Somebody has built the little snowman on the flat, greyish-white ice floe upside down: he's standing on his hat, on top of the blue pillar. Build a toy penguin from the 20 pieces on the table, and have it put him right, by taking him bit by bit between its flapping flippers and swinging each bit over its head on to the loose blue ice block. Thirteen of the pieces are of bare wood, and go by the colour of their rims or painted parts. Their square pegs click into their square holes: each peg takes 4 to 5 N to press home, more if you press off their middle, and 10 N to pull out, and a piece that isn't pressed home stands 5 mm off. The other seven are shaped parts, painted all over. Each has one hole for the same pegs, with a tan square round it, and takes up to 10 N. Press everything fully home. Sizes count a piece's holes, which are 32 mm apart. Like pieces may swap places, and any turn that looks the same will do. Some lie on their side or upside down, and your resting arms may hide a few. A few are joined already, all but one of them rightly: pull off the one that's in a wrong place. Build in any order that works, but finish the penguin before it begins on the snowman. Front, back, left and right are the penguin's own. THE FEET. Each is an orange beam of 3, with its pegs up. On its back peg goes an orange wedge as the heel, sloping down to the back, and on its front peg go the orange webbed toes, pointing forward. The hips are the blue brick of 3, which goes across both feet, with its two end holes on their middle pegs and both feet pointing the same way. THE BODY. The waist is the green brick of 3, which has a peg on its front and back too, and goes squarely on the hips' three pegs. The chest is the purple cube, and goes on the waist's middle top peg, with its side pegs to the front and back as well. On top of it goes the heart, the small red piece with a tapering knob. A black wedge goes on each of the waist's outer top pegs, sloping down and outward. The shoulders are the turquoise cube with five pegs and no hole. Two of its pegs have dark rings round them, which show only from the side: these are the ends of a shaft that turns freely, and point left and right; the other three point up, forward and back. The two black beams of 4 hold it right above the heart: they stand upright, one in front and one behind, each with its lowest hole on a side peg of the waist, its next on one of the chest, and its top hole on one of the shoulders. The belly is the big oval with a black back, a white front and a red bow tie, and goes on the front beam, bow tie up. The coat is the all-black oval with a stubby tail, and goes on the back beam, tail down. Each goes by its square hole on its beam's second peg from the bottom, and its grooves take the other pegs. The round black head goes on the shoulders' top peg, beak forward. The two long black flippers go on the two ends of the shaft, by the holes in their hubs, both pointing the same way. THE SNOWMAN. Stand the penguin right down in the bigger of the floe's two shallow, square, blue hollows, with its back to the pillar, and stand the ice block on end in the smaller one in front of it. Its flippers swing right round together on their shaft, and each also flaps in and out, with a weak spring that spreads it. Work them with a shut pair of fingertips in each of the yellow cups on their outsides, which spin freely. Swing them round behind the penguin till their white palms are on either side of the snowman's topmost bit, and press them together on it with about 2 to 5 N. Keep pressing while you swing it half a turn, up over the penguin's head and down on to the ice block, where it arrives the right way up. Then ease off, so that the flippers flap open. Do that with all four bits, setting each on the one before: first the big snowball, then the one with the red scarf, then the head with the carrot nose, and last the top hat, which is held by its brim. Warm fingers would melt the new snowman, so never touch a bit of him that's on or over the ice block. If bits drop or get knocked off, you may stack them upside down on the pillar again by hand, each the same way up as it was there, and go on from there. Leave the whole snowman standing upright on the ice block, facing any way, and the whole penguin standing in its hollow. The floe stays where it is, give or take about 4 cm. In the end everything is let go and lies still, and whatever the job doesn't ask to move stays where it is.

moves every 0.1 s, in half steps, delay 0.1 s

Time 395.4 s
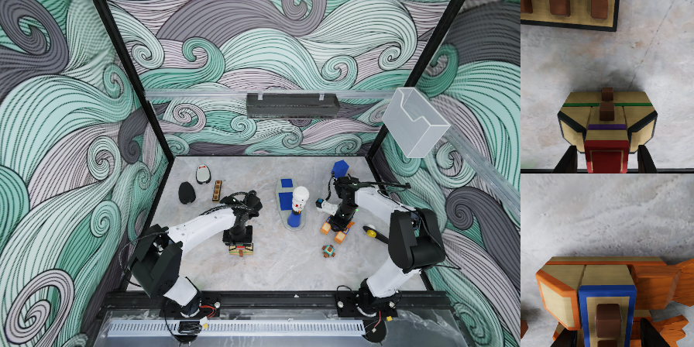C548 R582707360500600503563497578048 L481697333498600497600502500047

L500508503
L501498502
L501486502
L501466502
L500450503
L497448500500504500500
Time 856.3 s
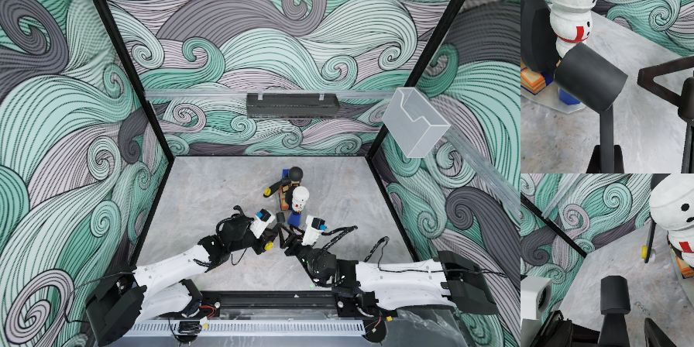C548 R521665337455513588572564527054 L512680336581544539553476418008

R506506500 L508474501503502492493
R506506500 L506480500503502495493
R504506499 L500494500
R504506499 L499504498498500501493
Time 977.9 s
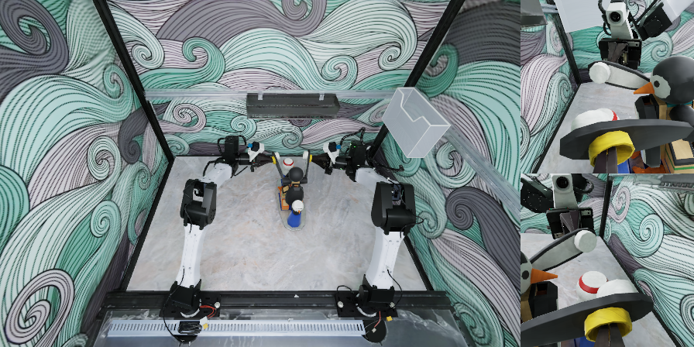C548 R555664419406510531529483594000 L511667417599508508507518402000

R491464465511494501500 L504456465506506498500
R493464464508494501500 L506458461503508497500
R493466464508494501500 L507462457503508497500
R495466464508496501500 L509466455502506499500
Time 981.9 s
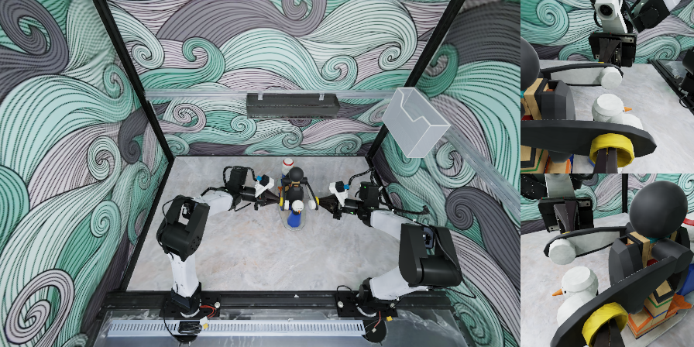C548 R556678372408521534536510593000 L517677370598520494496490401000

R489530499490492504500 L511542498490502504500
R489522499493494504500 L509534498493502504500
R489516499495494504500 L509528498494502502500
R490512498497494503500 L507524496494502502500
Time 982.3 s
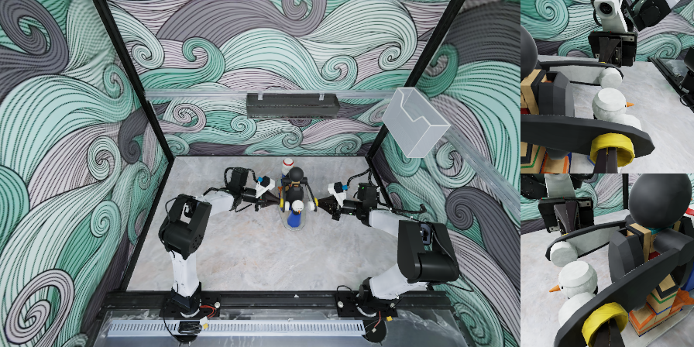C548 R556680372408522533536512593000 L518679370597521493496488401000

R492512499497494503500 L507522496494502502500
R492512499497494503500 L507522496494502502500
R492512499497494503500 L507522496494502502500
R492512499497494503500 L507522496496502501500
R492512499497494503500 L507522496494502500500
R492512499497494503500 L507520496
R494508500500494503500 L507520496
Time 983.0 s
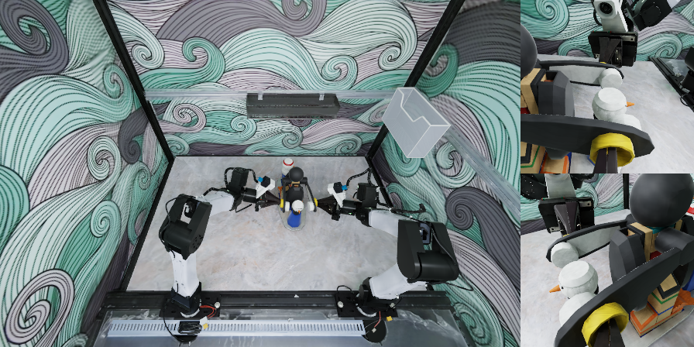C548 R555681372408522532535513593000 L518680370597522494496488401000

R494502500 L506516498
R497498500 L506514498
R497496500 L506514498
R498496501 L506514498
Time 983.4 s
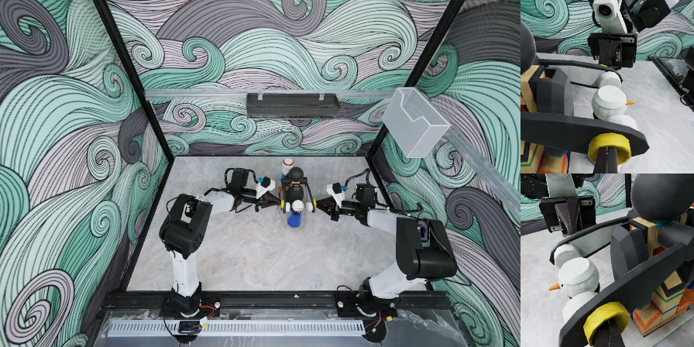C548 R555682372407521531534515593000 L518680370597522493496487401000

R498496501 L506514498
L506514498
R498496501 L503514497
R498496501 L502510496
R498494501 L502506496
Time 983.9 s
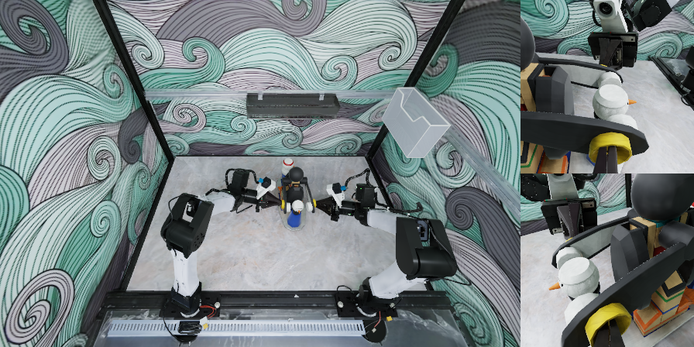C548 R555682372407521530534515593000 L519681370597521493496487401000

R498494501 L502504496
R498494501 L502504496
R500494503 L500504497
R498494501 L499504496
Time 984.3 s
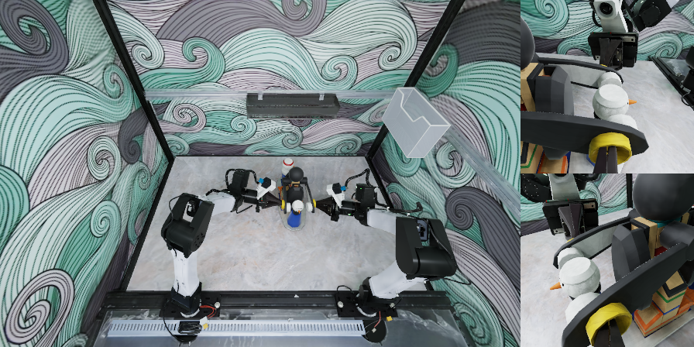C548 R554682371407521530533515593000 L519681370598521493496487401000

R500494503 L499504496
R500494503 L499502496
R498494501 L499502496
R498496501 L499502496
R500494503 L499502496
R493488501504498499500 L506496492501502502500
R485480497509496498500 L514490488503500503500
R483486499507496496500 L518496490504500505500
R487490500506498498500 L515502495502498506500
R495492504 L506502500502496506500
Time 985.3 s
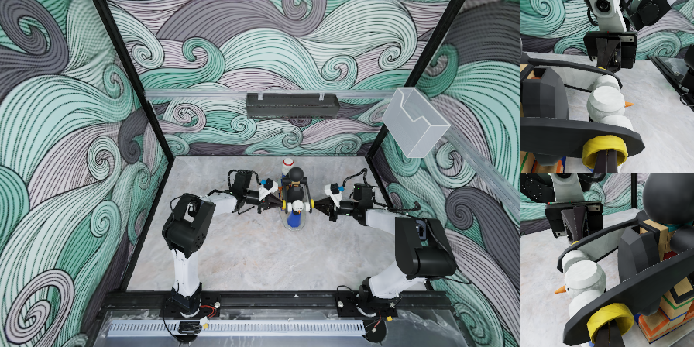C548 R552682371406521527531514594000 L521682369597522492495488401000

R494492502 L506498500502496506500
R493492501503500497500 L510496499504498505500
R489492496503498497500 L513492497
R489492494503496500500 L515488495506500500500
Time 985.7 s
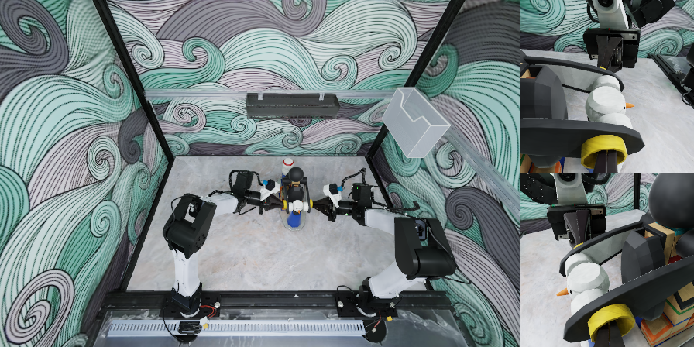C548 R551682370406521526529513595000 L522683369597523493496487401000

R489492494 L515488495506502500500
R489492494 L515490495506502500500
R489492494 L515490495506502500500
R489492494 L515490495
R489492494 L515490495
R489492494 L515490495
R489492494 L515490495
R490492495 L515490495
R490492495 L513490497
R490492495 L512490495
R490492495 L512490495
R490492495 L513490497
R490492495 L512490495
R490492495 L513490497
R490492495 L513490497
R490492495 L513490497
R491472492510496499500 L515466495511502498500
R489452491516496500500 L516444497517502496500
R490442488520496501500 L516432494520502493500
R490438488523494502500 L515422493522502492500
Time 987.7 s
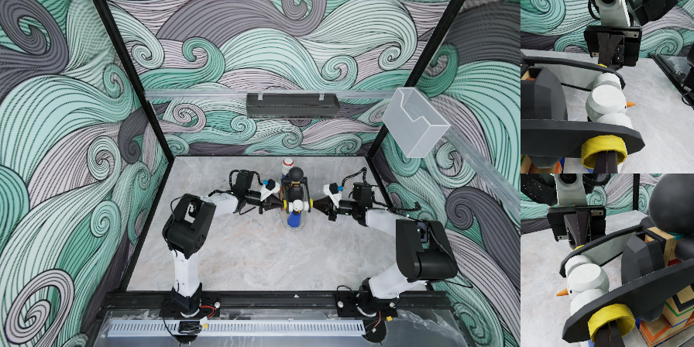C548 R551680370406521527530511595000 L522682369597524493496488401000

R488432489525494502500 L515416495526502491500
R489428494525492502500 L514412498526502491500
R487422498527492503500 L514406504528500489500
R486418499528492502500 L512402505529500488500
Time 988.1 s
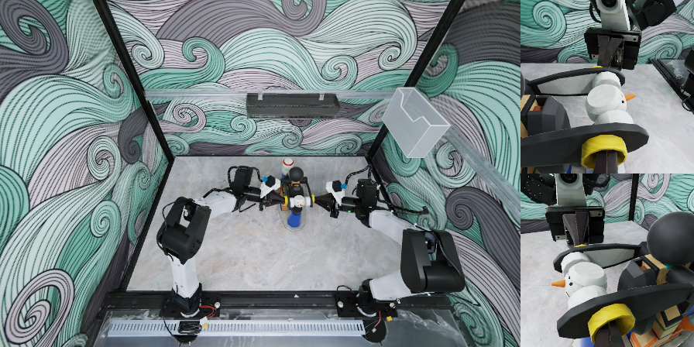C548 R551671370407518531531500595000 L522673368598521495496495400000

R487426503525492502500 L512410511528500486500
R487430509523490502500 L512416516526500488500
R486438515518490503500 L511424522525500489500
R484444519518490503500 L511430525523500490500
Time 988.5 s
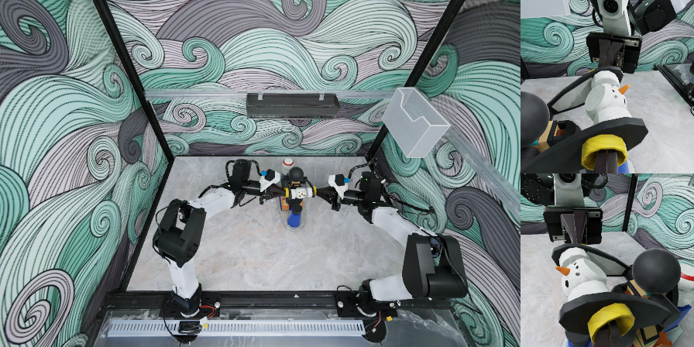C548 R551662374407516533532489594000 L522664371598518498497504400000

R483452517515488503500 L509442526519500491500
R480460517513488502500 L509452526518500493500
R481472506508488503500 L509468519512500495500
R480478504505488503500 L507474518510500496500
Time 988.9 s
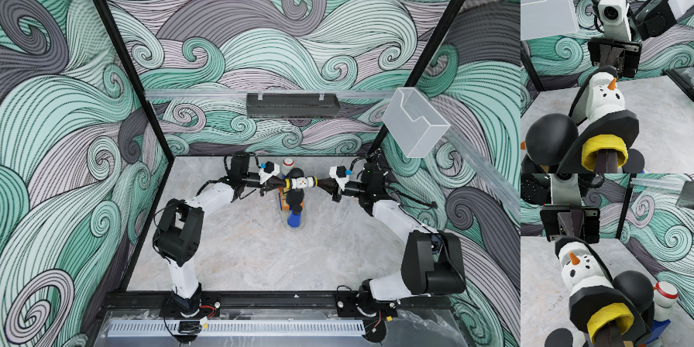C548 R551655379407513534532482593000 L522656376599515501499512401000

R480478504507488502500 L507476518510500496500
R480474507508488503500 L507472520512500495500
R481474506508488503500 L507470518512500495500
R482478497507488502500 L508474509512502495500
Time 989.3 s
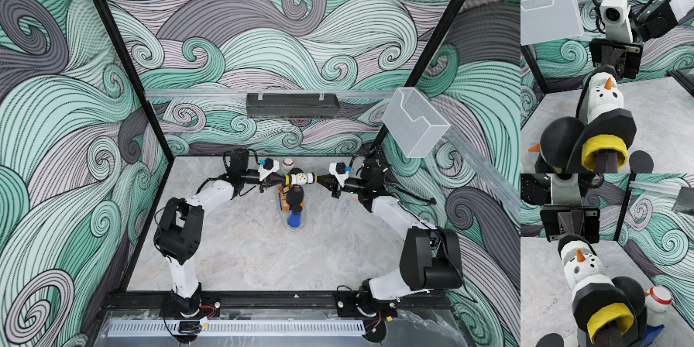C548 R551653381407513534532480593000 L522654379599514502500514401000

R481478493507488502500 L507476505510502496500
R484486490504488502500 L507484502507502496500
R482494489503488503500 L508494501506502498500
R484498490500490503500 L507498499
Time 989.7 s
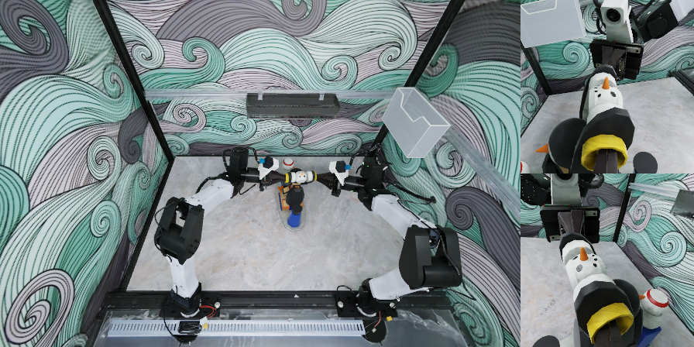C548 R551652382407512534531479593000 L522653380599513503501515401000

R482498489500490503500 L507498499
R482498489503488503500 L507496499
R482498489501488502500 L507496499
R482496489501490502500 L507496499
R482496489501490502500 L507496499506502498500
R482496489500490503500 L507496499506504498500
R482496489500490503500 L507496499506504498500
R482496489503490503500 L507496499506502498500
R482496489503490503500 L509496498
R482496489503490503500 L507496499506502498500
R482496489501490502500 L509496498506504498500
R482496489501490502500 L509496498506504498500
R482496489500490503500 L509496498
R485492497503490503500 L507488508506502498500
R487488506504492502500 L507482518507502496500
R486482517505490503500 L506478529509500495500
R486476523507490502500 L505476533512500495500
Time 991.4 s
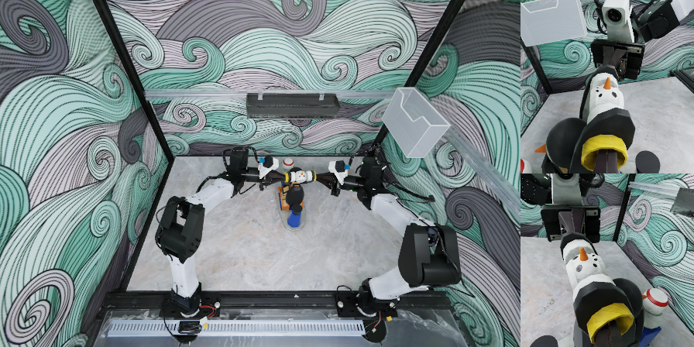C548 R551653383407512534531479593000 L522654381599513503501515401000

R482474531507490502500 L504474539512498495500
R482474537510490502500 L502474546513498494500
R480476544510490502500 L502478554513498494500
R479480550510490502500 L500480558513498494500
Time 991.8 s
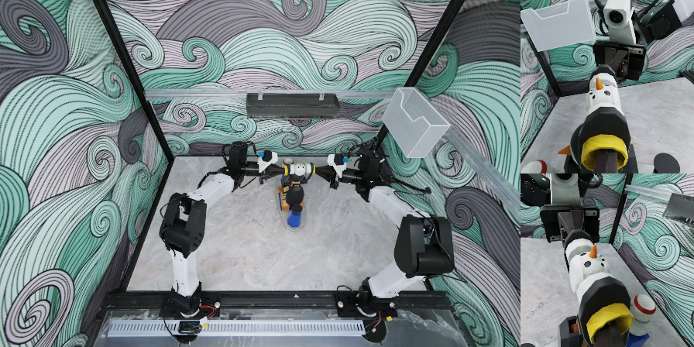C548 R550650389407512534531477592000 L521651387599512506504518402000

R479486552510492502500 L500488561512498495500
R479490552508492501500 L500492561512498495500
R479498552507492502500 L500500561510496496500
R478504554506492500500 L499506559510496496500
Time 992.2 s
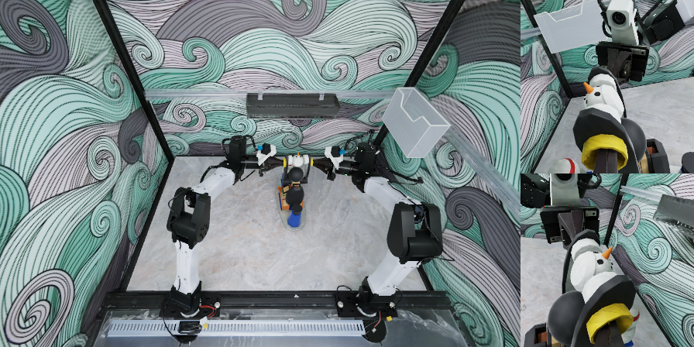C548 R549650400407511534530475592000 L521651398599510509507522403000

R478512551504492502500 L497514558509496498500
R478518551504492502500 L499520557509496498500
R480524547501494502500 L499526554506498498500
R480528544501494502500 L499530551
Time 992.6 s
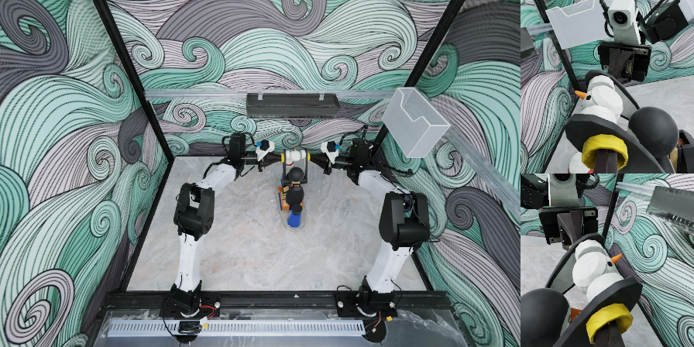C548 R549652409406511533530474592000 L520654406599509512509523403000

R480528535500494503500 L500530543504498499500
R481528530498494501500 L500528534
R480518517498494501500 L501516523
R482516513498494501500 L501516520503500500500
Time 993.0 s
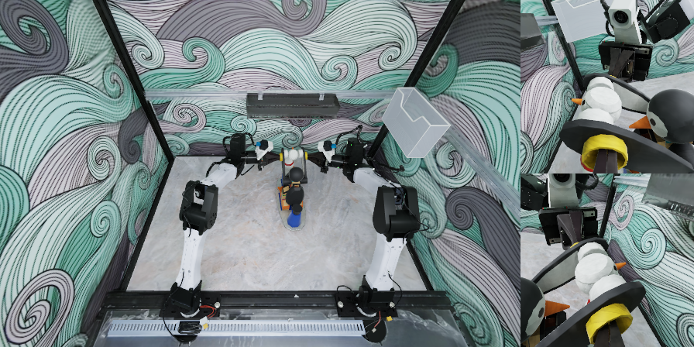C548 R548658415406511533529475592000 L519659413599509513511523403000

R484514512 L503514519
R482514510 L503514516
R484516509498494501500 L503516513500498500500
R484516506498494501500 L503514513
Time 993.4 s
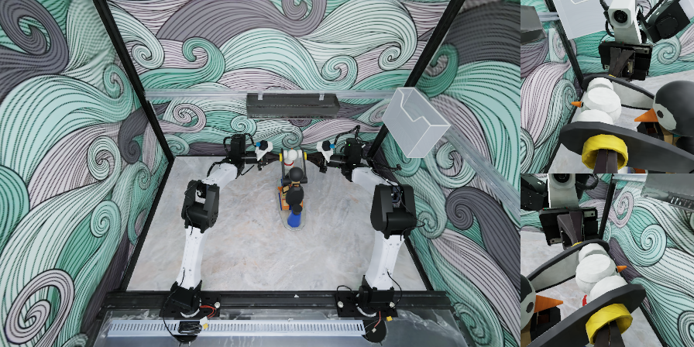C548 R548661418406511533529476593000 L519662416599509513511522403000

R483512504 L504512510
R484508503 L504506507
R483502499 L502500506
R485506497 L503504503
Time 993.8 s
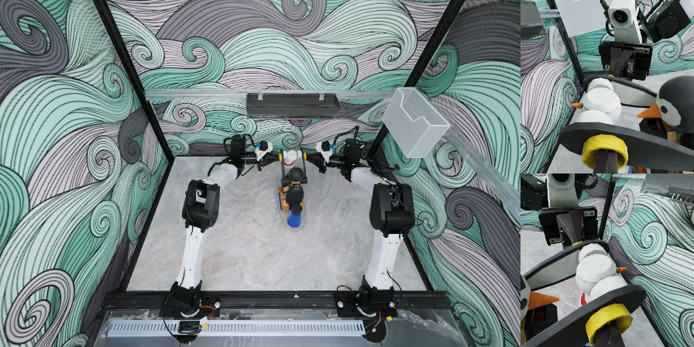C548 R548662419406511532529477593000 L519664417599509513511522403000

R485510497498494501500 L504510502500500500500
R485510497 L504510502
R485510497 L504508502
R485510497 L504508502
R485510497 L504508502
R485508497 L504508502
R486506496 L504508502
R488504495 L506506500
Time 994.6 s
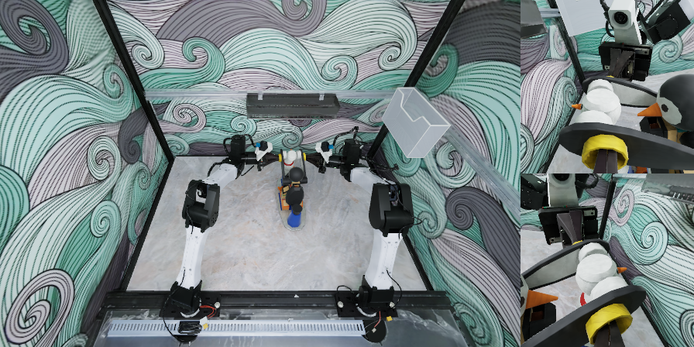C548 R547663419406511532529476593000 L518664417599509514511522403000

R488502495 L504504499
R489502494 L504504499
R489502494 L504502499
R489502494 L504502499
R489502494 L504502499
R489502494 L504502499
R489502494 L504502499
R489502494 L504502499
R489502494 L504502499
R489500494 L504502499
R485504497496496501500 L498502507
R482508500494496500500 L493502517501498502500
R483508502494496500500 L493506517
R484506500 L496508514
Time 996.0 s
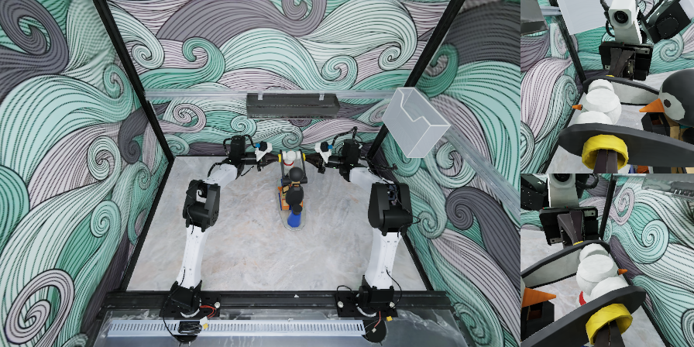C548 R547664420406512531528478593000 L518665418599509514512522403000

R487506498 L499506508498498501500
R489504499 L501504507
R489504499498498501500 L501504507
R489504499 L501504507
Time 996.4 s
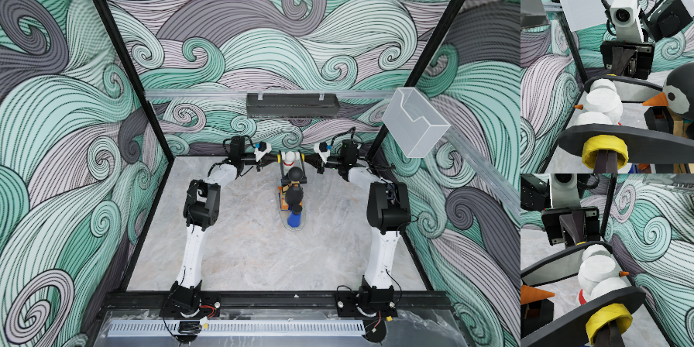C548 R546666420406512531528479594000 L518667419599510514512521403000

R489504499 L499504508
R489504499498498501500 L501504510
R489504499 L502502509
R489504499 L501502507501500502500
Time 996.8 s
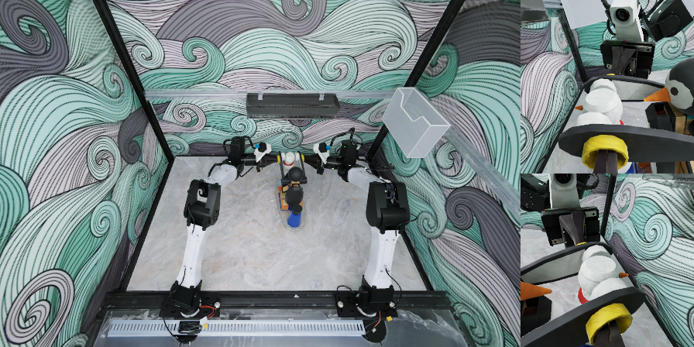C548 R546667421406512531528481594000 L517669419598510514512520403000

R489504499 L501502507
R489504499 L501502507
R489502496500498500500 L503500503498498501500
R489500496 L503498497
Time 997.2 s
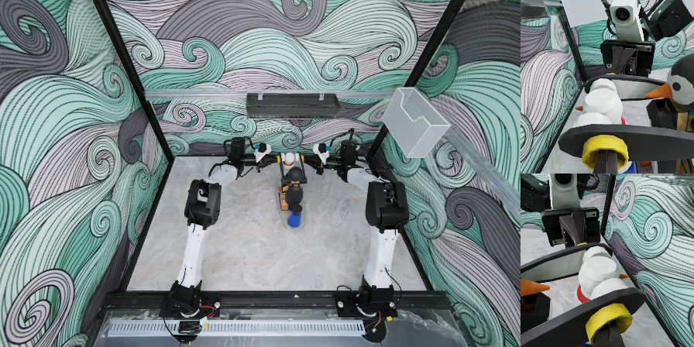C548 R546668421406512531528481594000 L517670420598510514512520403000

R489496494 L503496497
R490496495 L503496497
R489496494 L503496497
R489496494 L502496496
R490496495 L502496496
R490496495 L502496496
R489496494 L503496497
R489496494 L503496497
R489498494 L502494496
R489496494 L502494496
R489496494 L502494496
R490496495 L502494496
R490496495 L502494496
R496496498 L497494500
R502496499500500500500 L493494501
R503496500 L493494501
R507496502 L488494505
R514496504500502500500 L485494507500496500500
R514496504 L484494509
R518496506500504500500 L482492510
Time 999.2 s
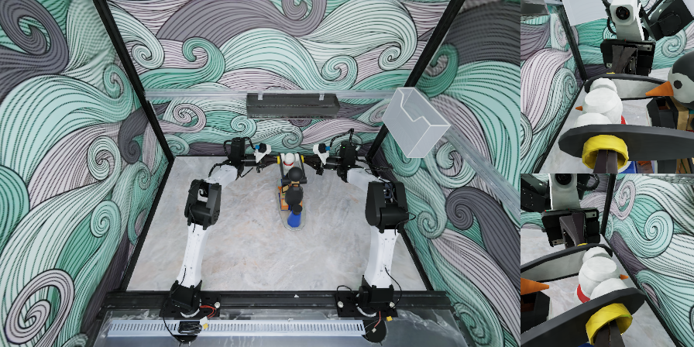C548 R546669421406512531528482594000 L517671420598511514512519403000

R521494506 L479492510
R521494506 L481492511
R521494506 L481492511
R521496506 L481492511
R521496506 L481492511
R518494506 L481492511
R518494506 L482492510
R518496506 L482492510
R519496507 L485494507
R519496507 L485494507
R519496507 L487494506
R519496507 L487492506
R519498507 L487494506
R519498507 L487492506
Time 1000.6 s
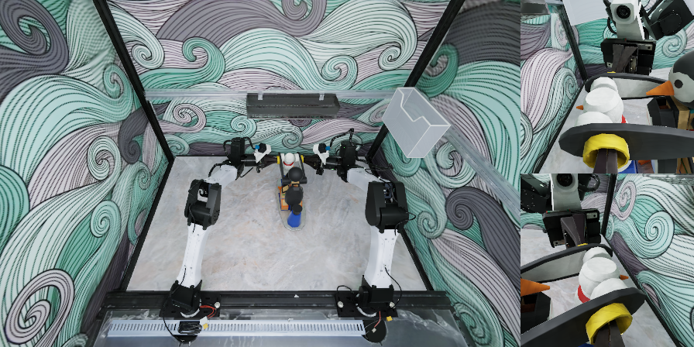C548 R546668421405512530528482594000 L517671420598511514512519403000

R518498506 L487494506
R518498506 L487492506
R518498506 L487494506
R518498506 L488492505
R518498506 L488492505
R518498506 L487492506
R515498505 L487492506
R511498504 L487494506
R508498503 L488492505
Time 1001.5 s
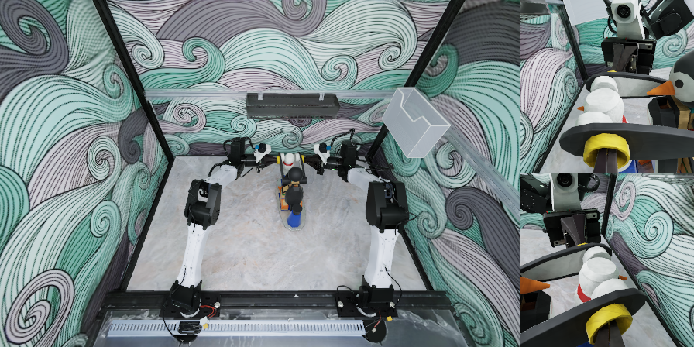C548 R547668421405512530528482594000 L517671420598511515512519403000

R507498505 L488492505
R507498505 L488492505
R507498505 L487492506
R507498505 L487492506
R507498505 L488492505
R507500505 L488492505
R507500505 L488492505
R507498505 L490494504
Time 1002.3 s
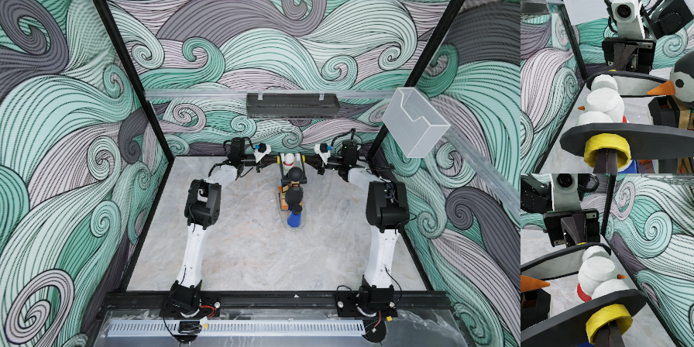C548 R547668421405512530528482594000 L517671420598511515513519403000

R505498503 L494492502
R504498505 L497492500
R504498505 L499492498
R504498505 L499492498
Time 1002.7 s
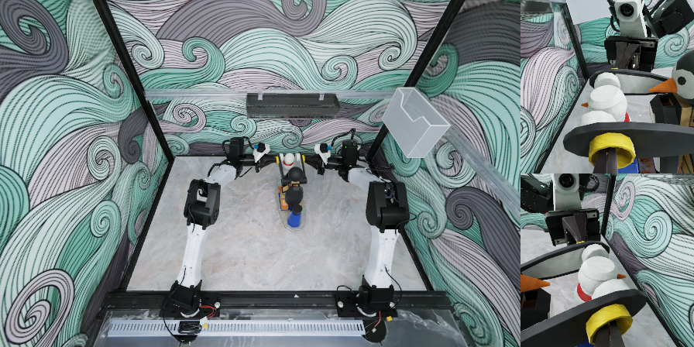C548 R547668421405512530528482594000 L516671421598511516513519403000

R504498505 L499492498
R504498505 L499492498
R504498505 L499492498
R504498505 L500492500
R504498505 L500492500
R504498505 L499494498
R503498503 L500496497
R503498503 L500494497
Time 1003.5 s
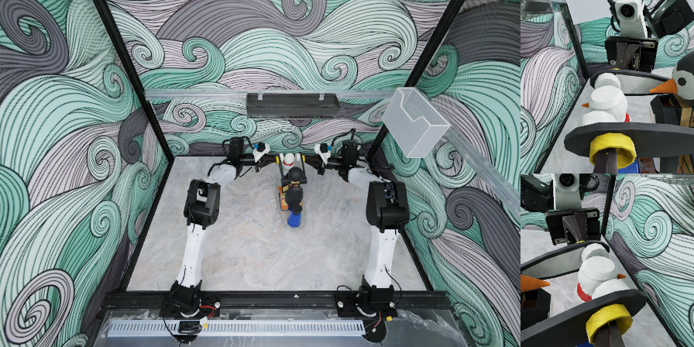C548 R548668421406512530528482594000 L516671421598511516513519403000

R503498503 L500496497
R503498503 L500496497
L500494497
L500496497
L500496497
L500496497
L500496497
R504496502 L496494498
R506496500 L493496498
R508496501 L492496497500502500500
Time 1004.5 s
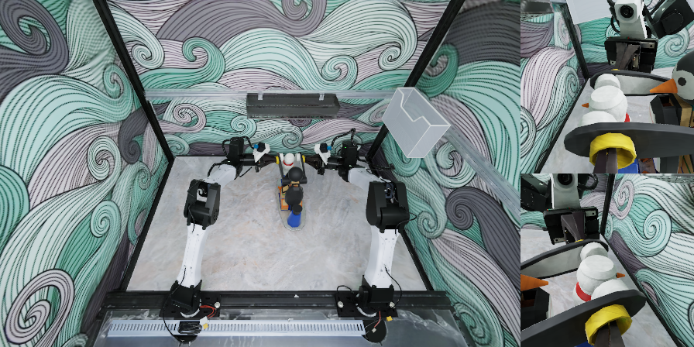C548 R548668422406512531529482594000 L516671421598511516513519403000

R510494499 L488496495500504500500
R509494498501500502500 L488494492499506498500
R509492495 L488492492500506497500
R508492493503496503500 L490492488500508497500
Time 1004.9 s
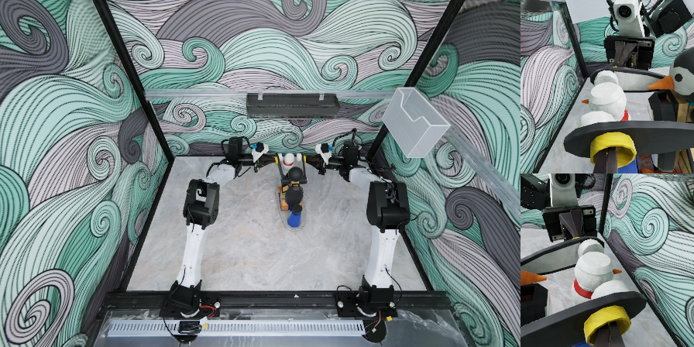C548 R549669422406513532530483594000 L514671421598511514512518402000

R509492492501494504500 L490492488500508497500
R506494489501494504500 L490492485500508497500
R505494488501492504500 L490494485500510497500
R504496486501492504500 L490496482499510496500
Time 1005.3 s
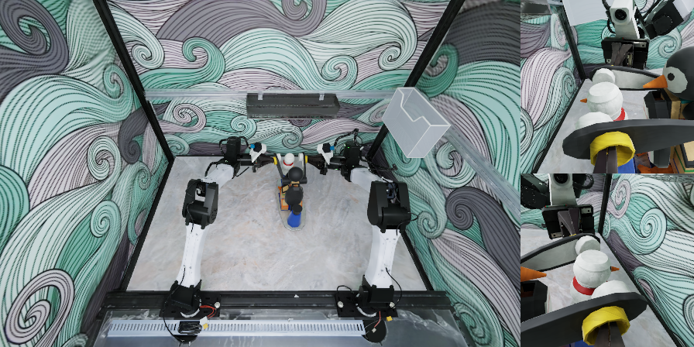C548 R551669422406512532530483594000 L513670420599510512510518402000

R505498485500492506500 L491496481497510497500
R504498486501492504500 L494498484497508497500
R501498486501492504500 L497498487499506498500
R500500487500494503500 L498498489
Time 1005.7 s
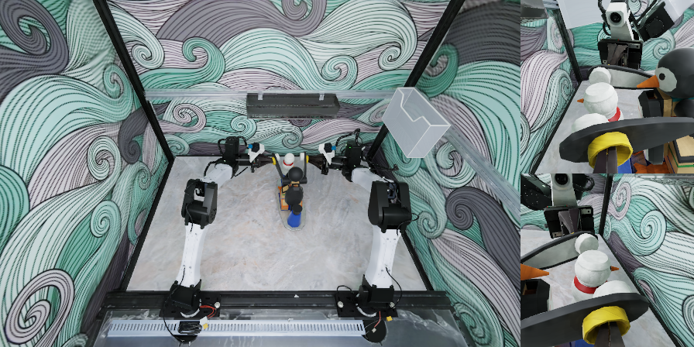C548 R552668422406511531529482594000 L511670419599509509507517402000

R498500489500494503500 L499498490
R498502489500494503500 L499498490
R498502489500494503500 L499498490
R498502489500494503500 L499498490
R498500489500494503500 L499500490
R498502489500494503500 L499500490
R496502490 L499500490
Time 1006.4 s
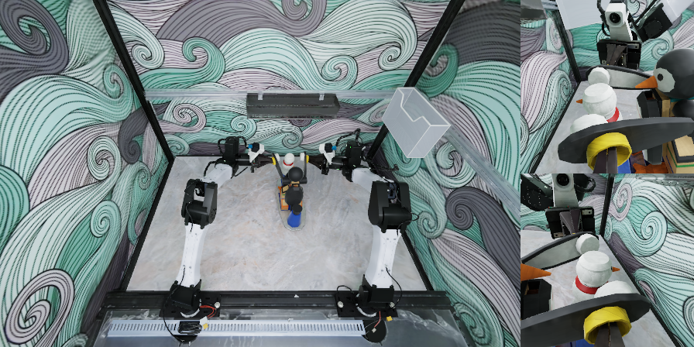C548 R552668421405511531529482594000 L511670419599509508507517402000

R498502491 L499500490
R498504491 L499500490
R498504491 L499500493
R498504491
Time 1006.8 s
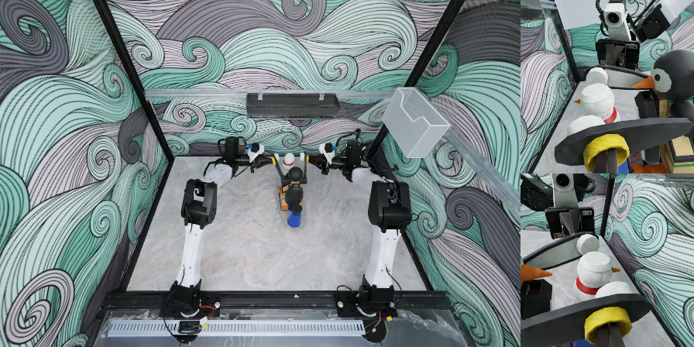C548 R552668421405510530528482594000 L511670418599509508506517402000

R498504491
R498504491
R499504493
R499502496
